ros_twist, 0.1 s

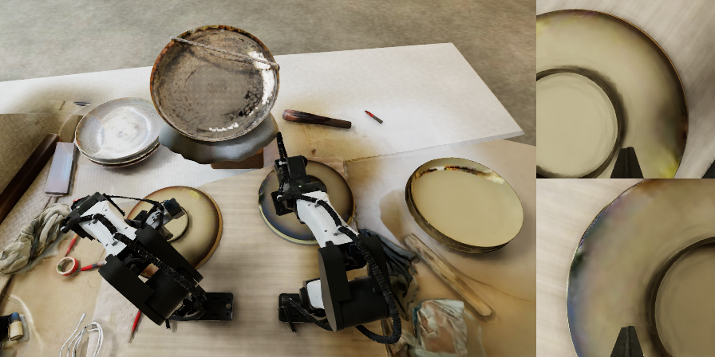R 287 -79 71, 44 17 -88, 34 -94 -1, 0. L 159 236 100, 28 -40 -87, -80 -60 2, 0. Camera -142 -46 858, 54 2 -84, 2 -100 -1

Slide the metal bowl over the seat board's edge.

right_twist: {linear: {x: 0.000, y: -0.005, z: -0.037}, angular: {x: -0.01, y: 0.00, z: 0.04}}
right_gripper: {position: 0.000}
left_twist: {linear: {x: -0.017, y: -0.015, z: -0.050}, angular: {x: 0.01, y: -0.04, z: -0.17}}
left_gripper: {position: 0.000}
